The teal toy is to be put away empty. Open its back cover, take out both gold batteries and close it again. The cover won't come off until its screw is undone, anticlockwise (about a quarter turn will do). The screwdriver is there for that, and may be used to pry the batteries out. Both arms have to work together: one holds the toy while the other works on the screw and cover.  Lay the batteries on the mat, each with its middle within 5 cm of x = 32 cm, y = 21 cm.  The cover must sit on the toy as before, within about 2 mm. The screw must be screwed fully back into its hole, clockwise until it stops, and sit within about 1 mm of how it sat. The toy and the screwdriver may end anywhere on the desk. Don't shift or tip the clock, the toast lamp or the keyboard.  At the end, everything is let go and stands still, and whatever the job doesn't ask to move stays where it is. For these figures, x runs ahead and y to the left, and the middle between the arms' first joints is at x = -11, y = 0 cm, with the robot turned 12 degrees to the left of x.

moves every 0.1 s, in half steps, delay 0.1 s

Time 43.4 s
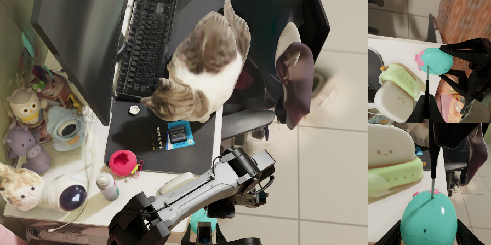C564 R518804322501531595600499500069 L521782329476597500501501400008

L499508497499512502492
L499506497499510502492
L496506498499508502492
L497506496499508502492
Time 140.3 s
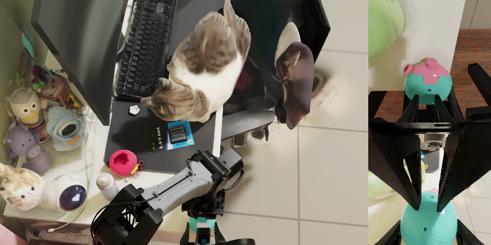C564 R517804323499527596600500501069 L517798326498598482599500487022

R502512496492502498500 L504502500
R502512496492502498500 L503502499501500498506
R502512496492502498500
R503512495492502498500 L503502499500500500506
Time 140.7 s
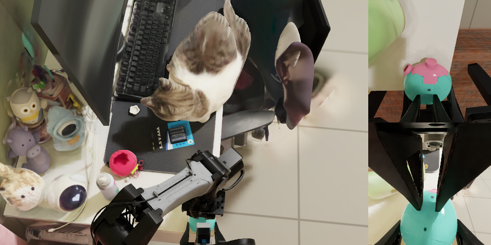C564 R517804323499527596600500501069 L517798326499598482599499488018

R502512496492502498500
R502512496492502498500 L491502500500502504506
R502512496492502498500 L488502501
R503512495492502498500 L487502500501500507506
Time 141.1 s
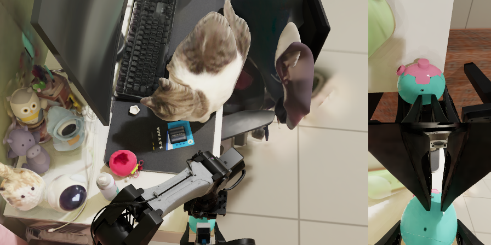C564 R517804323499527596600500501069 L519798326502598482599496487013

R503512495492502498500 L487502500501500507500
R502512496492502498500 L488502501502500505506
R502512496492502498500 L491502500
R502512496492502498500 L491502500500500504506
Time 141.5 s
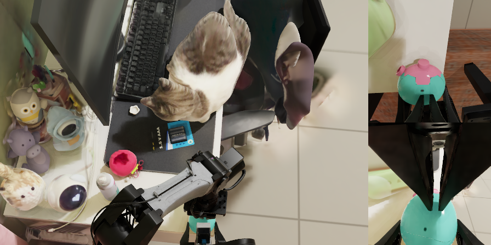C564 R517804323499527596600500501069 L519798326502598482599496487009

R502512496492502498500 L494502499
R502512496492502498500 L494502499498500504506
R503512495492502498500 L496502500
R502512496492502498500 L496500498499500502506
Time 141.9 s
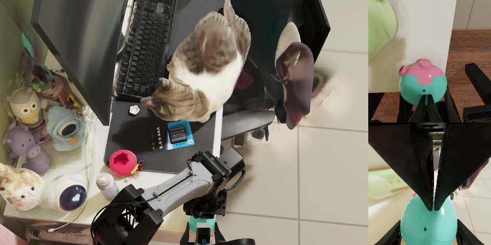C564 R517804323499527596600500501069 L519798326501598483599497487004

R502512496492502498500
R502512496492502498500 L498500499497500501506
R503512495492502498500
R503512495492502498500 L499500497498500499506
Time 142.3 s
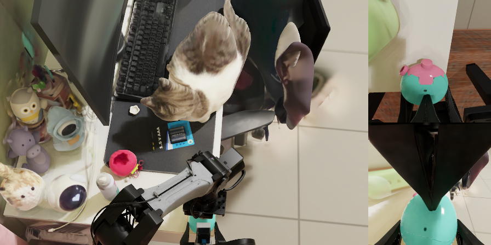C564 R517804323499527596600500501069 L518798326500598483599498487000

R502512496492502498500
R502512496492502498500 L499498497498500499540
R502512496492502498500 L498496499499500502540
R502512496492502498500 L496498500501500503540
R503512495492502498500 L493498501500500504531
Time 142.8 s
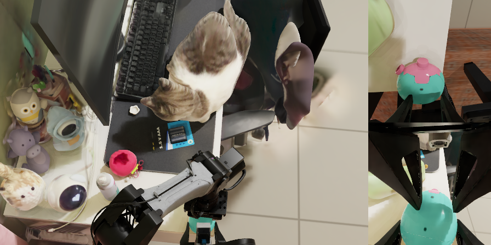C564 R517804323499527596600500501069 L519798326502598482599496487043

R502512496492502498500 L491498500500500504522
R502512496492502498500 L491496500499500506507
R502512496492502498500 L493496501499500506500
R503512495492502498500 L492496503499500506500
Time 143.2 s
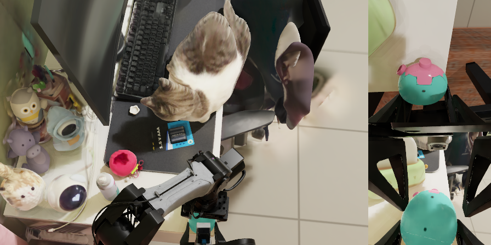C564 R517804323499527596600500501069 L518799325500598481599498487069

R503512495492502498500 L497498505
R502512496492502498500 L501498507
R502512496492502498500 L503498508
R502512496493502496500 L503500508
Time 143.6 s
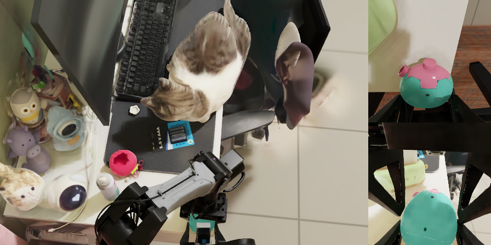C564 R517804323499527596600500501069 L517800325497598479599500487069

R502512496492502498500 L504500509
R502512496492502498500 L504502509
R502512496492502498500 L504500509
R503512495492502498500 L503500508
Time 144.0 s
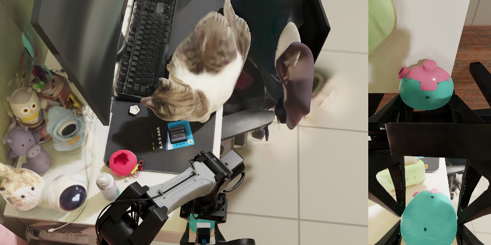C564 R517804323499527596600500501069 L517801325497598479599500487069

R503512495492502498500 L503500508
R502512496492502498500 L503500508
R502512496492502498500 L501500507
R502512496492502498500 L501498507
R502512496492502498500 L502498505
R502512496492502498500 L502498505
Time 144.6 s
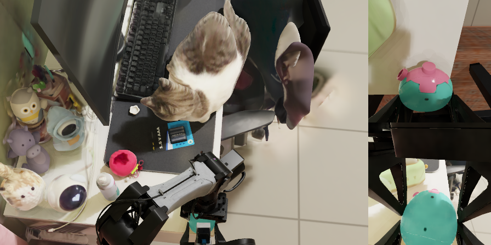C564 R517804323499527596600500501069 L518801325497598480599500487069

R502512496492502498500
R503512495493502496500
R503512495492502498500
R502512496492502498500
R504512497493502496500
R502512496492502498500
R503512495492502498500
R503512495492502498500 L500498500
R502512496492502498500 L500496500
R502512496492502498500 L500496500
R504512497493502496500 L500496500
R502512496492502498500 L500496500
R502512496492502498500 L500496500
R503512495492502498500 L500496500
R503512495492502498500 L500496500
R502512496492502498500 L500496500
R502512496492502498500 L500496500
R502512496492502498500 L500496500
R503512495492502498500 L500496500
R502512496492502498500 L500496500
R502512496492502498500 L500496500
R502512496492502498500 L500496500
R503512495492502498500 L500496500
R502512496492502498500
R502512496492502498500 L500496500
R502512496492502498500 L500496500
R503512495492502498500
